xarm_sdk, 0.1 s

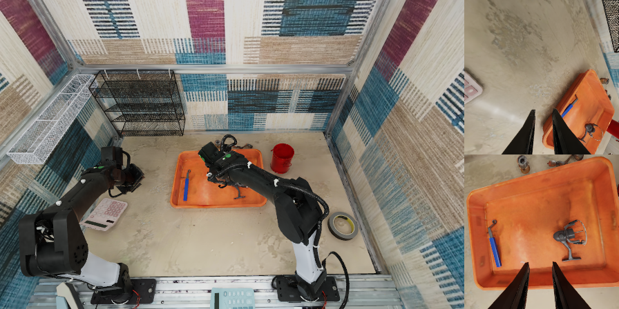R 378 -20 127, 46 4 -89, -14 -98 -12, 36. L 375 315 115, 49 -11 -86, 60 -67 43, 27. Camera -109 -63 869, 63 0 -78, -1 -100 -1
right.set_servo_cartesian([377.6, -20.4, 127.4, -172.2, -26.7, -11.6])
right.set_gripper_position(306)
left.set_servo_cartesian([375.4, 315.5, 114.9, 153.4, -15.5, 49.4])
left.set_gripper_position(232)

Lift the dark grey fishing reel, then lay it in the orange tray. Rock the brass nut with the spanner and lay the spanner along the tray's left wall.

finish()
